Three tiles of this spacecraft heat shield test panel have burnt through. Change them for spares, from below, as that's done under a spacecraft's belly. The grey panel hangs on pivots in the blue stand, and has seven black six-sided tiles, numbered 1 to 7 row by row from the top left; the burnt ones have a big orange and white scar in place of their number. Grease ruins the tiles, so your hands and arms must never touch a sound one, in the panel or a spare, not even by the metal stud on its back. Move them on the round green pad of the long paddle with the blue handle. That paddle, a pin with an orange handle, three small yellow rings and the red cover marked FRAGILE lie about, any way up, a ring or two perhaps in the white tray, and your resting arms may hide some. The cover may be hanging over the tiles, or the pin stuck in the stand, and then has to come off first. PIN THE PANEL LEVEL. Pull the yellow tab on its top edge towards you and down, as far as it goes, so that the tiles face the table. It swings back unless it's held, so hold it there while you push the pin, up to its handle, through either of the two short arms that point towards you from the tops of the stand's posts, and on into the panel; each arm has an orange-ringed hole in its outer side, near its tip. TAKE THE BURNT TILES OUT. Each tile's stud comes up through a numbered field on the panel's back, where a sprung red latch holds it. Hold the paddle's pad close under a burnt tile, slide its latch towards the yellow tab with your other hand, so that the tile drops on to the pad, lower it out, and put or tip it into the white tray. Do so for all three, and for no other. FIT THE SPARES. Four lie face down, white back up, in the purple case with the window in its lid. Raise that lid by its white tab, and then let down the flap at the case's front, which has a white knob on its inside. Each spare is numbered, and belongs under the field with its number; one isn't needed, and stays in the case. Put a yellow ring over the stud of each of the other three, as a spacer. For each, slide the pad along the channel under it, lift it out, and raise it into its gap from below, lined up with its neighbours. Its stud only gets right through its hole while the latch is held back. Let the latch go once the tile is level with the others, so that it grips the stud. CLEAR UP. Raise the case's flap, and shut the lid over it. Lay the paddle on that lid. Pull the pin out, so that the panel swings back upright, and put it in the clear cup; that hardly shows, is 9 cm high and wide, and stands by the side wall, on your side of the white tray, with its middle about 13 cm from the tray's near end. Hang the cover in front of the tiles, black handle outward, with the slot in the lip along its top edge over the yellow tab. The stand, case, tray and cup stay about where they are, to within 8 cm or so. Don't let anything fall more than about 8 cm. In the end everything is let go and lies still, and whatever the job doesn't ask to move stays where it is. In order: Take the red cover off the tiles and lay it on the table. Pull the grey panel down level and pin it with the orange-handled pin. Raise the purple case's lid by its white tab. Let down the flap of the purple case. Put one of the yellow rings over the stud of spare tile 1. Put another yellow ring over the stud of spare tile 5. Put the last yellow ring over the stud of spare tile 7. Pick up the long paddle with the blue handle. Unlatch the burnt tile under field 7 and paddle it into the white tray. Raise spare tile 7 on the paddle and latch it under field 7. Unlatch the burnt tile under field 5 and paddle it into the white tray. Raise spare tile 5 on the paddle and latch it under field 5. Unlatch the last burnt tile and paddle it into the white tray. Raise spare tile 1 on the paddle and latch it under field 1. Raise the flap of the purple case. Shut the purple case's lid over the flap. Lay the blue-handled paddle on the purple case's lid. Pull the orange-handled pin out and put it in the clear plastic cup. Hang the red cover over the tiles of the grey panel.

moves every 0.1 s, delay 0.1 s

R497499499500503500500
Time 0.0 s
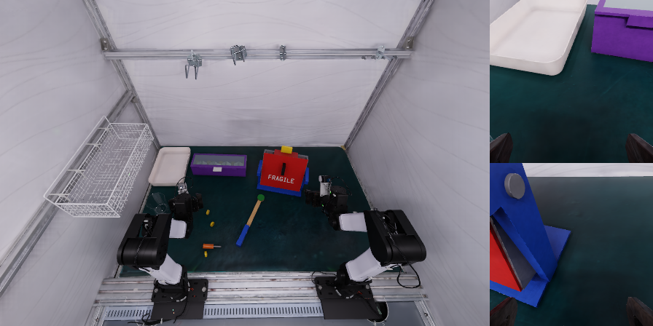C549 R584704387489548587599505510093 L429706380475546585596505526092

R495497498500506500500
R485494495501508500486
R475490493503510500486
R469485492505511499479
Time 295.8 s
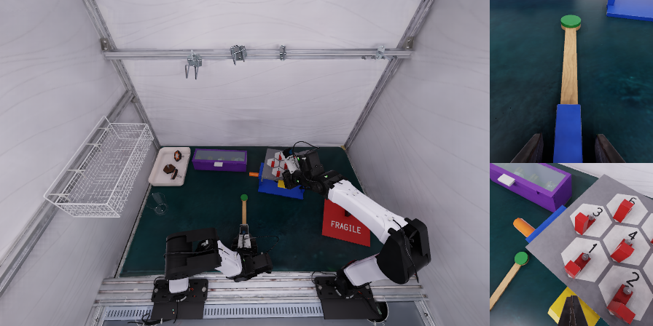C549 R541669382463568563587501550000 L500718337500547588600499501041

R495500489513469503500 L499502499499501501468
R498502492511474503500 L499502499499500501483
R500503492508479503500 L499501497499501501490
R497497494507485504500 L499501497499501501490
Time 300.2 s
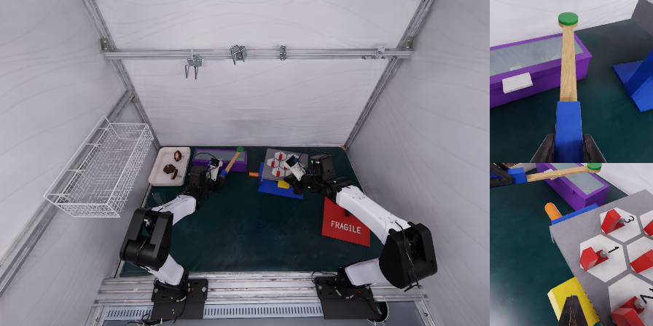C549 R542673379441560554566497575000 L473686396543546578589496454020

L502473531509520499490
L502474530509521499490
L501476530509522499490
L499478530509522499490
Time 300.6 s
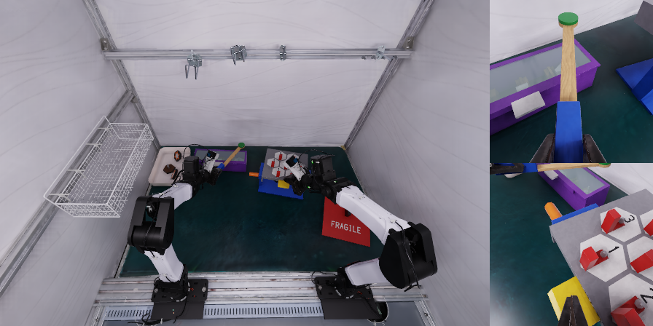C549 R542673378441561554566497575000 L469685406552546572582497443020

L498480529508522499490
L498481526508521499490
L499482523507520499490
L500483520507520499490
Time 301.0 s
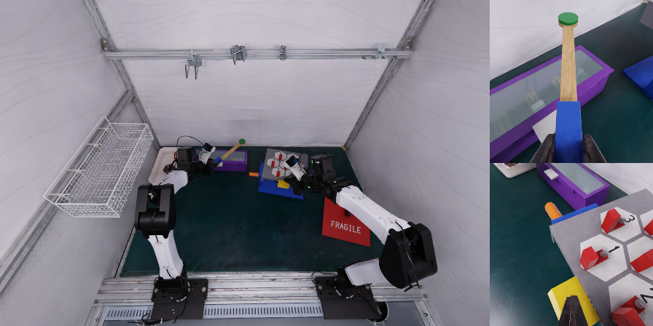C549 R542673378441561554566497575000 L464685416560546565573500432020

L500484518507519499490
L501486515506517499490
L503486508505514498490
L504486506505513497490
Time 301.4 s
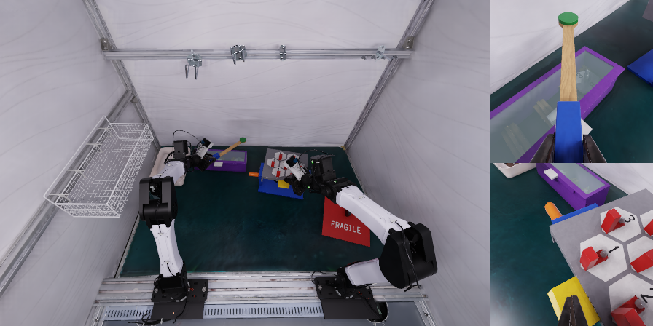C549 R542673378441561554566497575000 L461685424566546559565503424020

L505485505505512497490
L504484508506511497490
L504484505506510496490
L504484505505509496490
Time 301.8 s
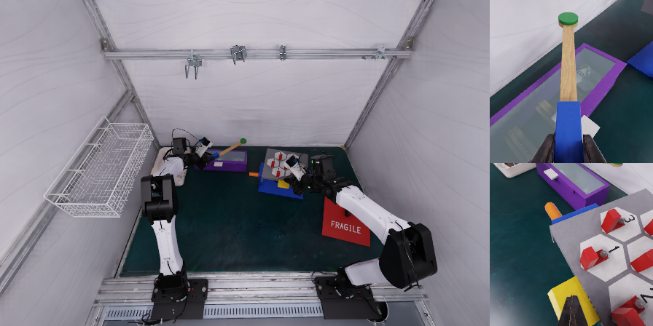C549 R542673378441561554566497575000 L460687426569547554560504420020

L504484505505509496490
L503483507506509496490
L503484507506509496490
L504484504505508495490
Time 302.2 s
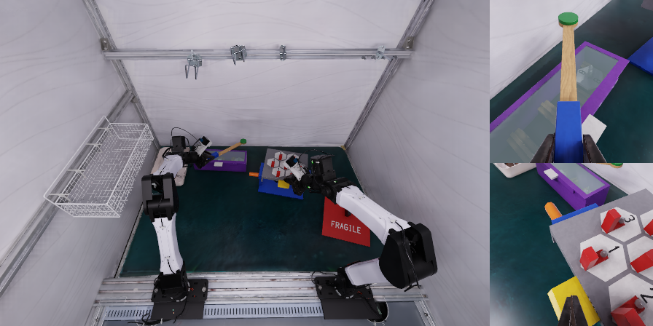C549 R542673378441561554566497575000 L458687428571548552557504418020

L506483502505507495490
L508482500505507495490
L508481501506507495490
L508480502506506495490
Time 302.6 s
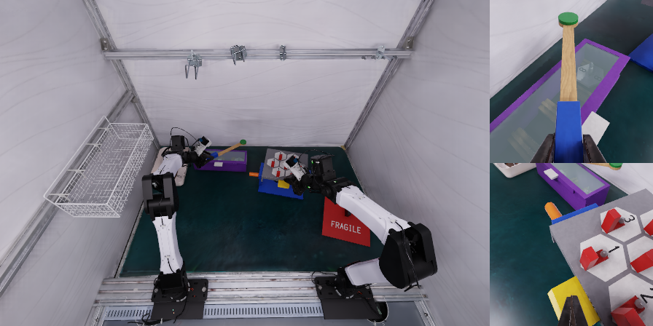C549 R542673378441561554566497575000 L458688428571549551556504417020

L507481501506506495490
L507483501505505495490
L505488500504504496490
L503492500502502497490
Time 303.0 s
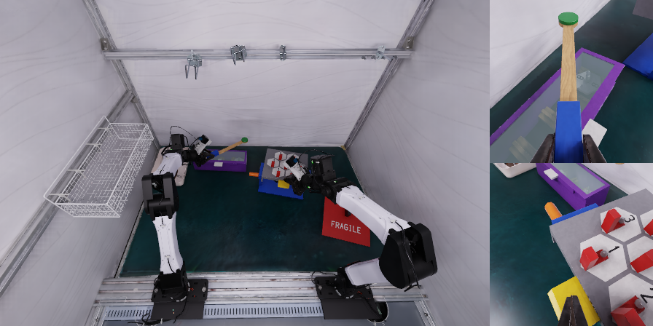C549 R542673378441561554566497575000 L459685428575545549553505415020

L501496501
L500498502
L499499502
hold
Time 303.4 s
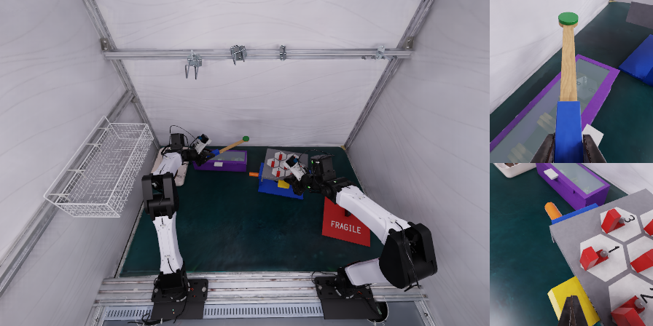C549 R542673378441561554566497575000 L460683428576542549551505414020

hold
hold
hold
L497503504500501501490
L494505508500503502490
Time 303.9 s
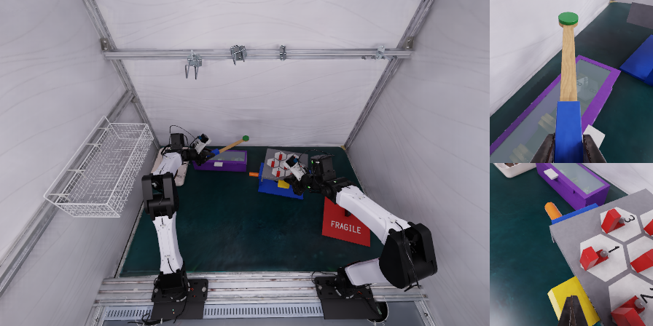C549 R542673378441561554566497575000 L460683429576542549551506414020

L492510510499504502490
L492516507497505502490
L496526501494504501490
L500533497492502500490
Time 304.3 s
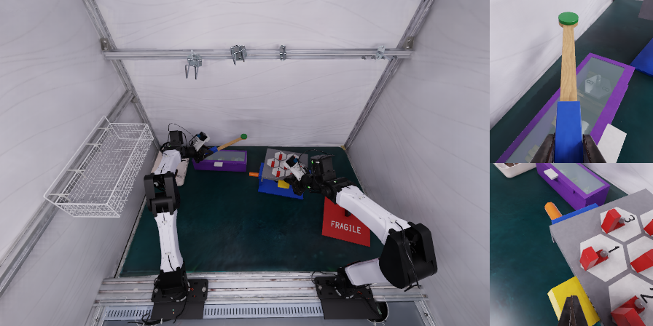C549 R542673378441561554566497575000 L456685434576542549550509414020

L503532494492502499490
L503527494493501499490
L503522494494501499490
L503519494495502500490
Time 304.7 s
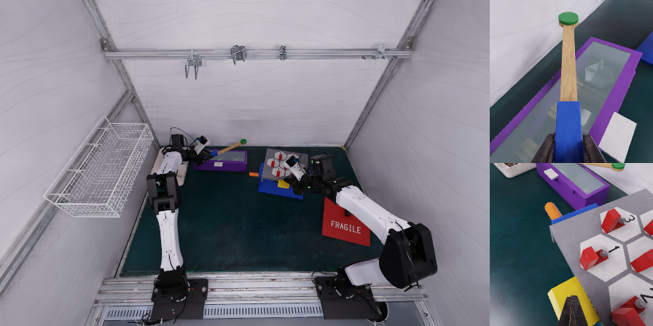C549 R542673378441561554566497575000 L456693435577545546550504413020

L503515494496501500490
L503512494496501500490
L503507494497501500518
L503506494497501500518
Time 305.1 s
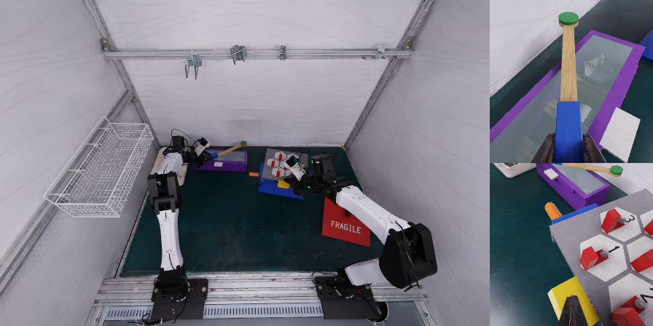C549 R542673378441561554566497575000 L456696435577546545550502413022

L503506494497501500513
L503506494
L503506494
L503506495
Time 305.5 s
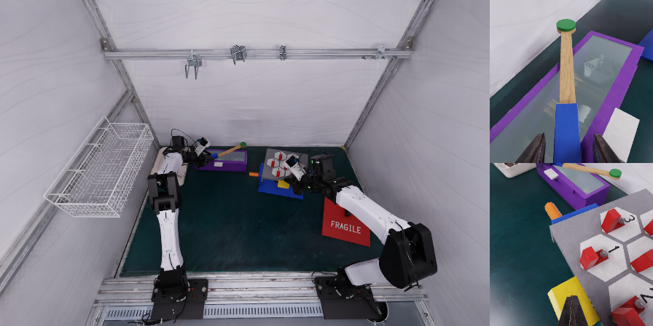C549 R542673378441561554566497575000 L456696435577545545549502413037

L502506495
L501504496
L500503497
hold
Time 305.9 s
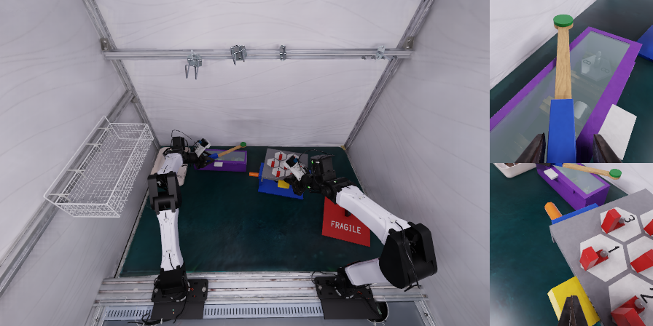C549 R542673378441561554566497575000 L456697433577546543549500413037

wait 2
L500492501502500500500
L500486501503500501500
L500474501506500501500
L500462501508501501500
L503454499511502501500
L507448497513504501500
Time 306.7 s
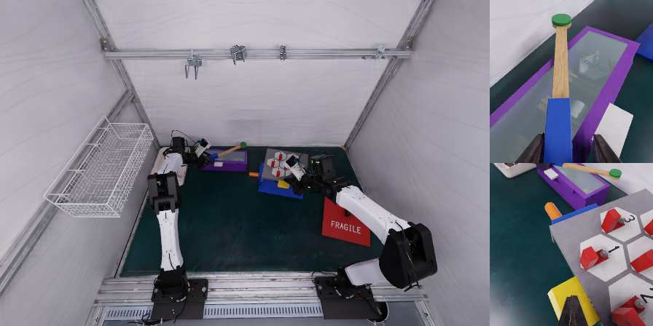C549 R542673378441561554566497575000 L456696433577546543549500413037

L516453490513508501500
L525464483513512501500
L535475474511515501500
L540482470510517500500
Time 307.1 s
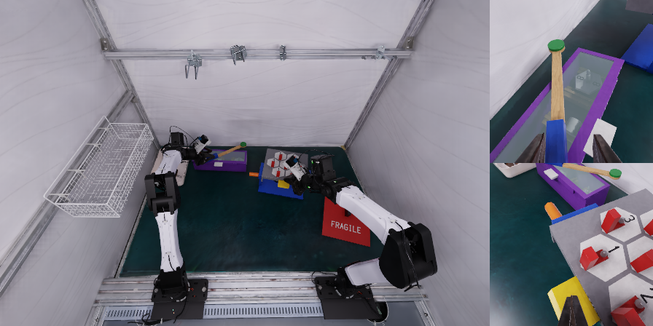C549 R542673378441561554566497575000 L460687430580543543543510410037

L537481472511516500500
L534478472512516500500
L533476471513516500500
L533476471513516500500
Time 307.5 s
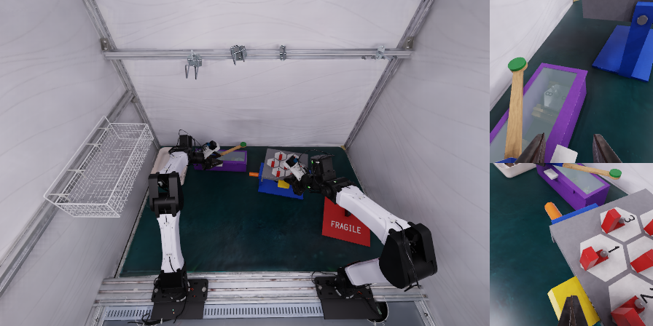C549 R542673378441561554566497575000 L471687421585542532528515405037

L535477469513516499500
L536479467513516499500
L534480467512516499500
L534480467513516499500
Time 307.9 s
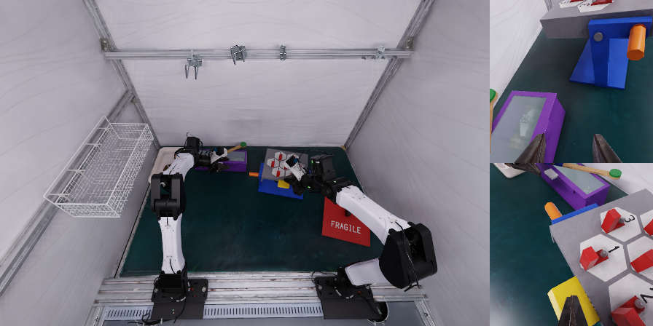C549 R542673378441561554566497575000 L482685411589540521512524404037

L532480468512515498500
L529482469511513498500
L522483477509510498500
L518484482508508498500
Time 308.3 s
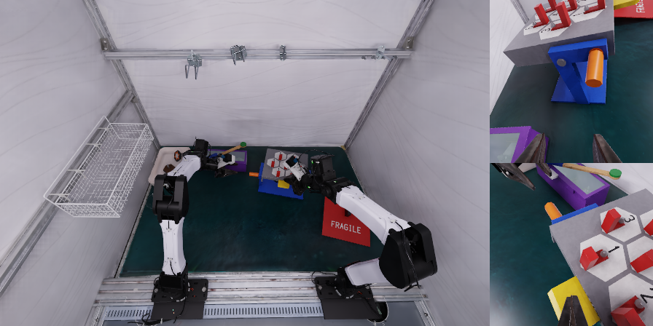C549 R542673378441561554566497575000 L491683402592538511498532405037

L516485486507507498500
L515487487506507498500
L515486488506506498500
L512486489505505498500
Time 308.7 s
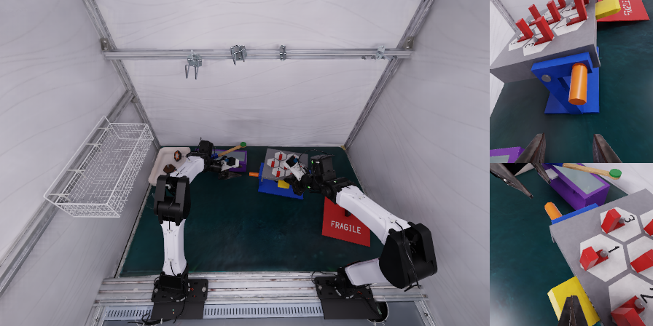C549 R542673378441561554566497575000 L496683398592538507492536407037

L509486491504504499500
L508486494503503498500
L509487496502503498500
L510488497501502498500
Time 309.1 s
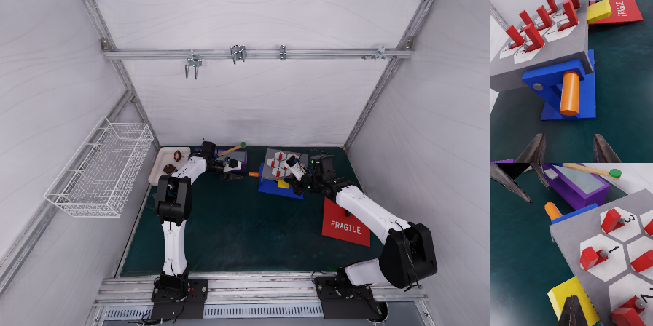C549 R542673378441561554566497575000 L498684396592538504489537408037

L511489497501502499500
L509489498
L506489500
L503489501
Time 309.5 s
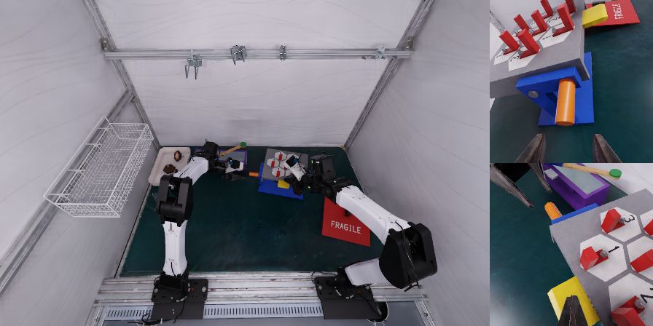C549 R542673378441561554566497575000 L500684395592538502487537408037

L502489502
L502489502
L502489502
L502489502
L502490501
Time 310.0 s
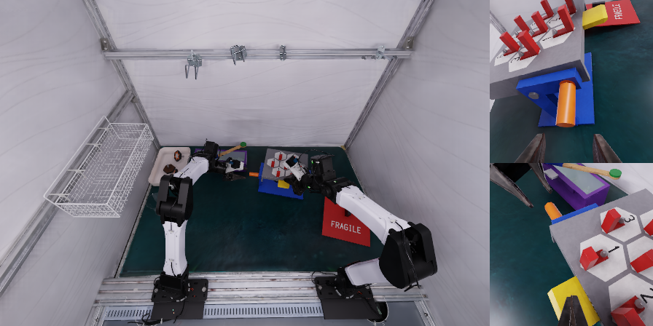C549 R542673378441561554566497575000 L501683395593538503487538408037

L502492500
L501494499
L501495499
L500496499
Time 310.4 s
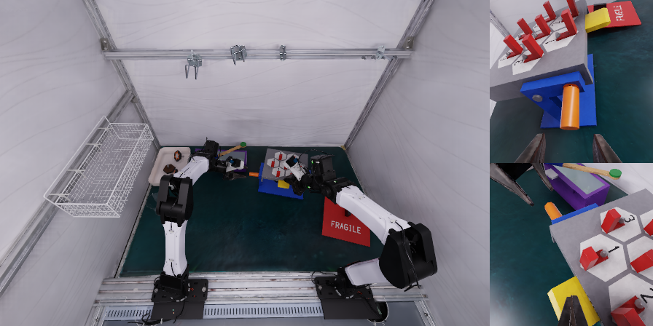C549 R542673378441561554566497575000 L501682395593538503487538408037

L500497499
hold
hold
hold
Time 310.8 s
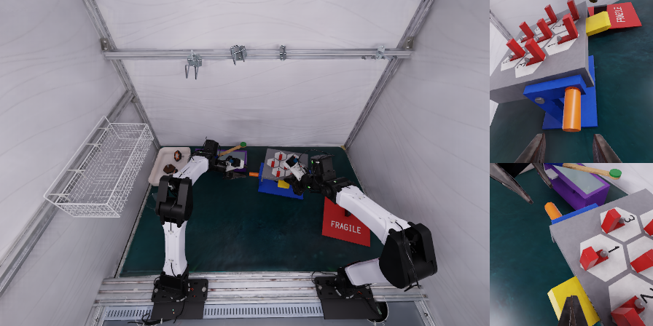C549 R542673378441561554566497575000 L501680395593537503487539409037

hold
R500505499499500500500 L504504501500501500500
R500510499497500499500 L508506503500502500500
R501517499496500499500 L515509503500504500500
R501524498494500498500 L520514503499505500500
R501525497493500498500 L519523501497505500500
R501526496493500498500 L516530500495504501500
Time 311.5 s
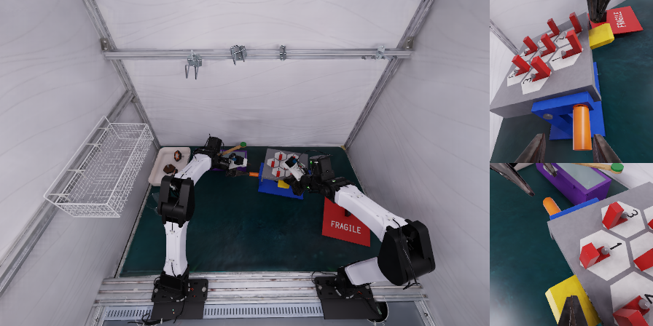C549 R542676379442563552566498575000 L506677396593536501484543411037

R501520495495500498500 L508529501495502502500
R501516495496500499500 L503523504496501501500
R501511495 L500519504497500501500
R501510496 L499519504497500501500
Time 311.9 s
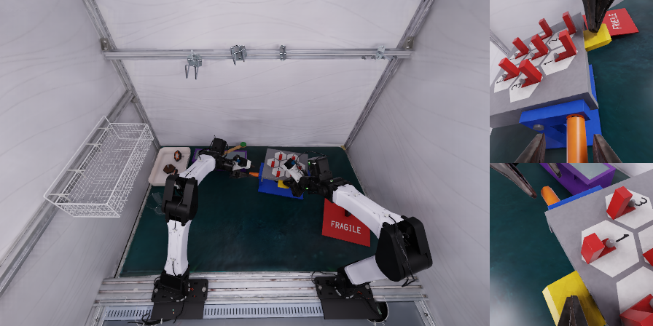C549 R542679379443565550566500575000 L509679395593536498482541411037

R501510496 L499521503497500501500
R501510496 L499521503497500501500
R500508497 L499519503497500501500
R501507497 L499512502
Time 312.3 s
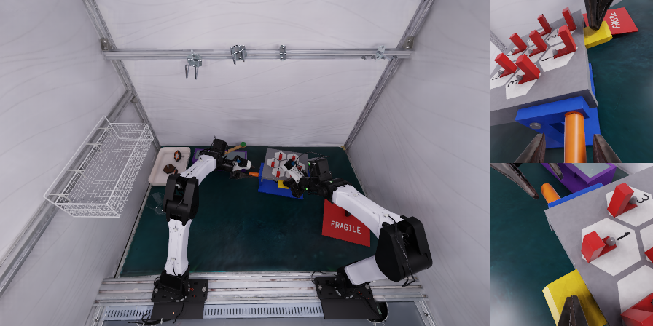C549 R542680379443565550566500575000 L509682395593536497482539410037

R501507497 L499505501500500501493
R501506497 L500499501501500500493
R501506496 L500498501501500500486
R501506496497500499500 L500498501501500500486
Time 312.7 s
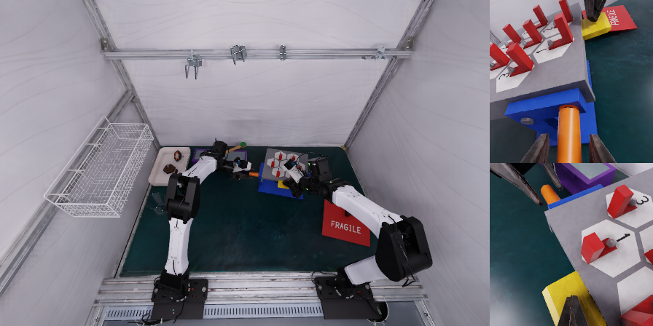C549 R542680379442564551566500575000 L509685395593536496481538409028

R501506496 L500498501501500500486
R501506496 L500498501501500500489
R501506496 L500498501501500500493
R501506496 L500498501501500500491
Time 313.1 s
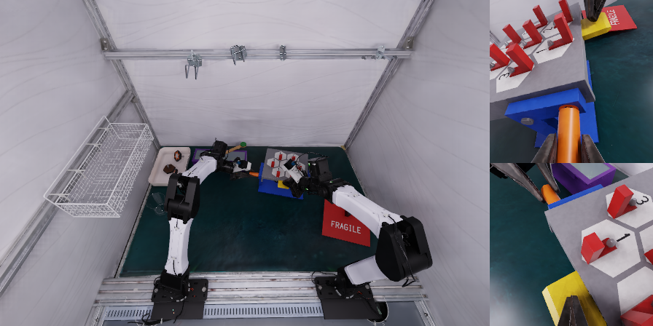C549 R542680379442564551566500575000 L509685395593536496481538409019

R501506497 L500498501501500500493
R501506497
R501506497
R501505497
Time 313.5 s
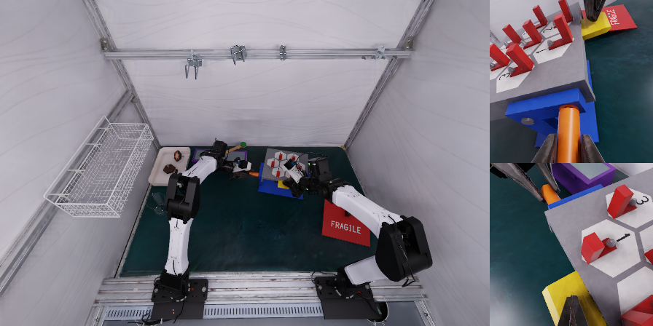C549 R542680379442564551566500575000 L509685395593537496481538410019

R501505498
R501504498
R501504498
R501504498
R501504498
R501504498
R501504498 L495499500
R501504498 L490499500
R501504498 L487499500
R501504498 L484499500
R501504498 L482500500
R501504498 L482499500497501498490
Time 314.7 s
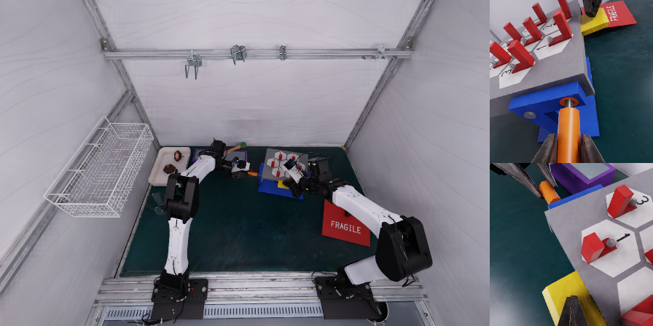C549 R542680379442564551566500575000 L507684396592538497480540410019

R500504498 L482499500497501498490
R501504498 L483499500497501498490
R501504498 L483499499498500498490
R501504498 L486499499498500497490
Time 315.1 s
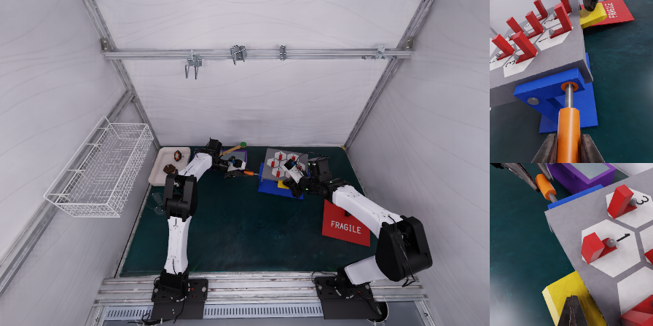C549 R542680379442564550566500575000 L502684397592539497480540410018

R500504498 L489501498497500498490
R500504498 L492503498496500499490
R501504498 L492506498495500499490
R501504498 L491509498495500499490
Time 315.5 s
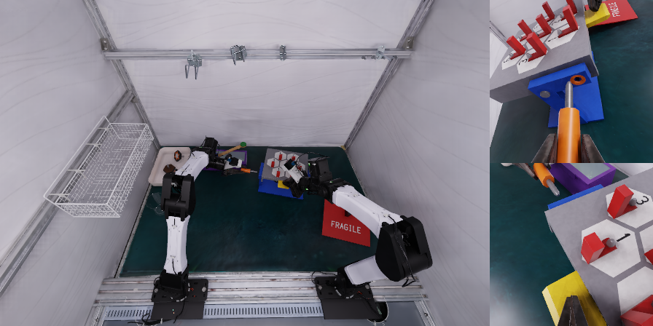C549 R542680379442564550566500575000 L499682399593537499481544412018

R501504498 L492511497494500500490
R501504498 L494511495493500500490
R501504498 L497510494494500500490
R501504498 L498509493494500500490
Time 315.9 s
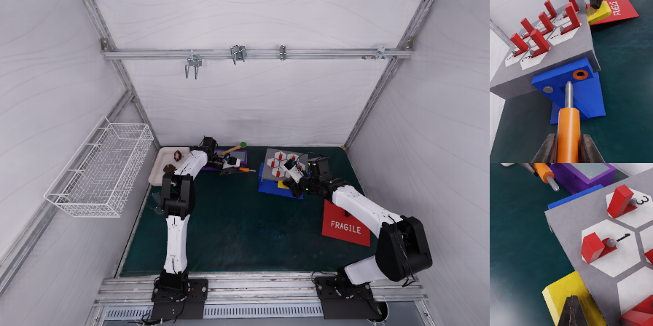C549 R542680379442564550566500575000 L498682400593537499482544412018

R500504498 L498509494494500500490
R500504498 L498509494494500500490
R501504498 L498509494494500500490
R501504498 L498509495495500499490
R501504498 L498508496496500500490
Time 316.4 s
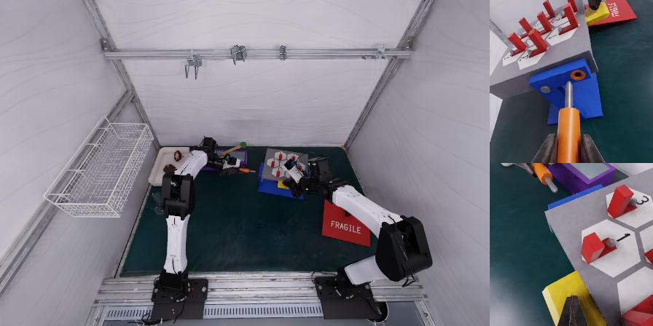C549 R542680379442564550566500575000 L498682399593537498481542411018

R501504498 L499506498
R501504498 L500503499
R501504498
R501504498
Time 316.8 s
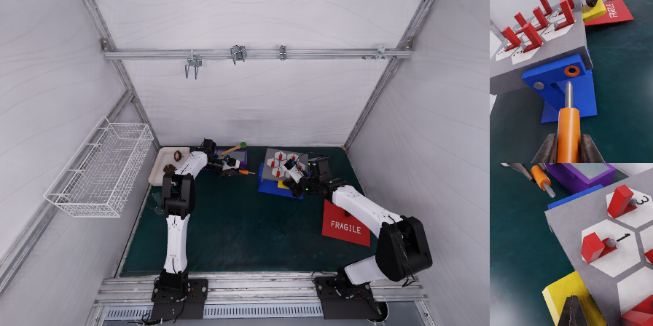C549 R542680379442564550566500575000 L497684399593537497482539410018

R500504498
R500498498501499500500 L493502497500498505490
R500492498504498501500 L486505494499497511490
R502482502504498502500 L474503491499494518490
R503472506505497502500 L465496490501492524490
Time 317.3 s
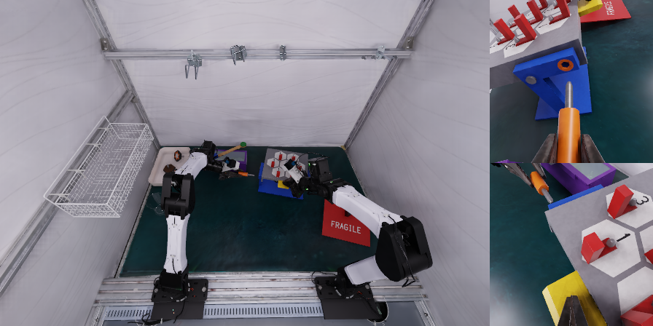C549 R542680379442564550566500576000 L495688397592540496481535408018

R504461516505498501500 L460490488503492527490
R505450528507498501500 L459484488504492527490
R501449531510498502500 L468486491504494522490
R500442540515497504500 L468492489502494522490
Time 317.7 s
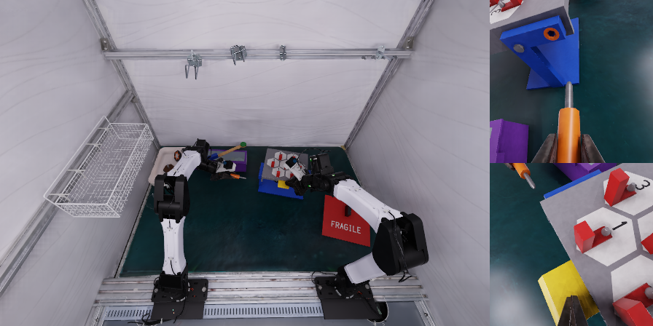C549 R545679379444571543566507575000 L485687395581558502481530407018

R499437545518497505500 L466495488501494523490
R497440542520497506500 L472495490501495519490
R496442538522497506500 L476491493502496516490
R499445550524498504500 L473489492503495517490
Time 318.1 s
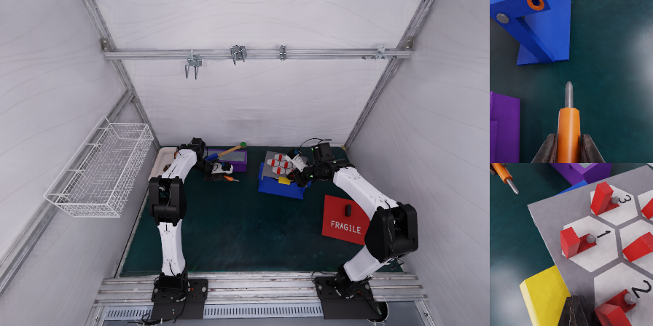C549 R547675384443572538565512575000 L478687392571570505481526405018

R502446562524499504500 L467488489502494521490
R502450559525499503500 L472487491503495518490
R503455554525501502500 L476486493503496515490
R503460553524500502500 L473488492503495517490
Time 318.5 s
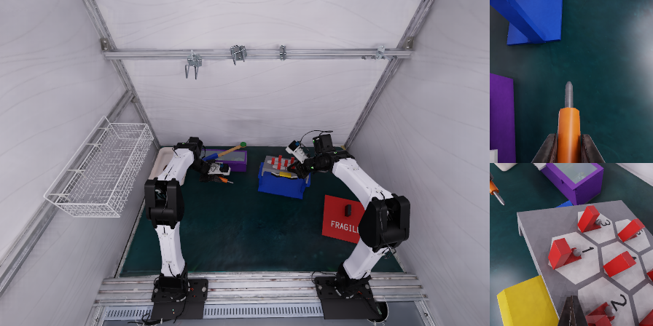C549 R548672392440570539564513576000 L472687390561579507481523405018

R506463562524500501500 L465489489502494521490
R507467561523501501500 L466487489502494520490
R509476559521501500500 L461484488502493523490
R510485556519502499500 L457485486502492525490
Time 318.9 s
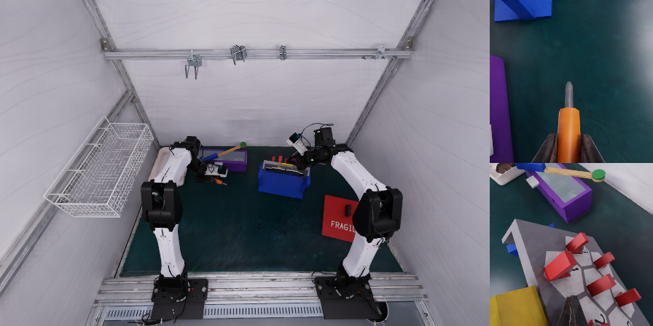C549 R548668403438566542563510577000 L465686387549587508480520404018

R510492553516502498500 L452485484501491528490
R509498549514501498500 L448484482501490530490
R508498537512500497500 L446484482501490531490
R508496528510499497500 L446485481501490531490
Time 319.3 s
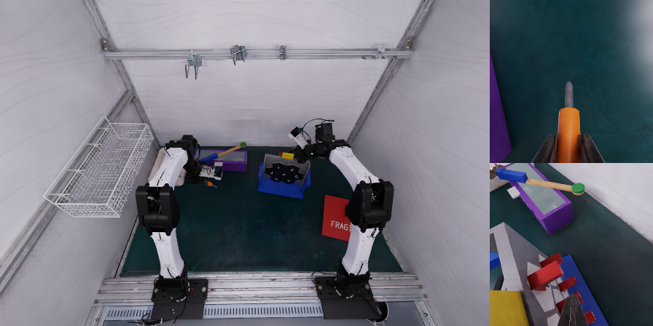C549 R551669415438562548564505576000 L454685384528596510482515403018

R513486512508499497500 L445484482501490532490
R520477500507500498500 L445483482501490532490
R531470491505504498514 L445481483501490532490
R537464486505508497506 L444480483501490532490
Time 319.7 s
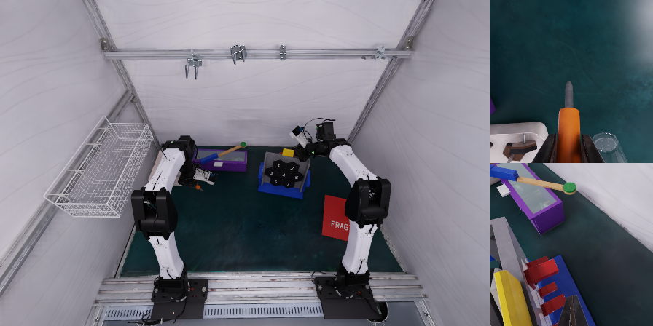C549 R555671418439563549565503576001 L441684379502600509485509402018

R527463488506507497500 L457481487502492525490
R527465487507510497500 L459480488503492524490
R531466489510513497506 L459479489503492524490
R530467490510514497506 L462479490503492522490
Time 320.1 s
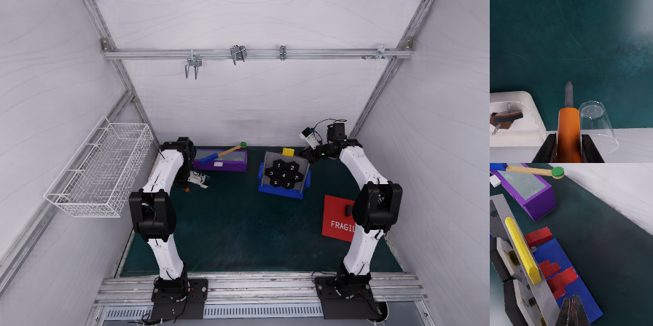C549 R565669412445567550571505570003 L431683376482598506488504401018

R534473486508516497509 L460478490504492523490
R536478487507518497506 L460479490504493524490
R535480487507518496500 L461479490504493524490
R540486486506520495506 L460478493504493524490
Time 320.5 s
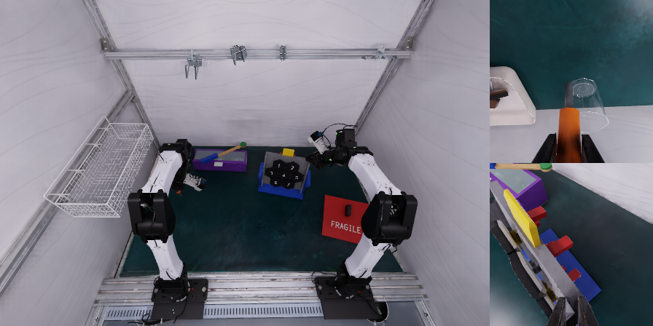C549 R572668404451567556579506561012 L423682373466594503492500400018

R546495484504522494506 L460478494505493524490
R546501483502522493500 L461479494505493523490
R538494487506520494507 L467481494504494520490
R532473496515518494507 L473481495504495516490
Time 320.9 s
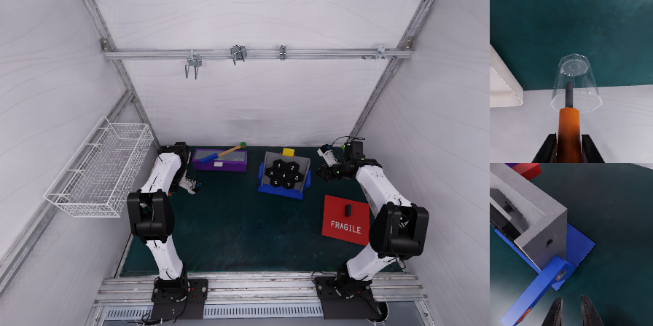C549 R584680390466579551590511543019 L415682371452588499496497400018

R529462499520517494500 L478482496504496514490
R530461502522517494506 L482483496504497512490
R532465504522518493506 L486483498505498510490
R532468505522518493500 L488482499505498509490
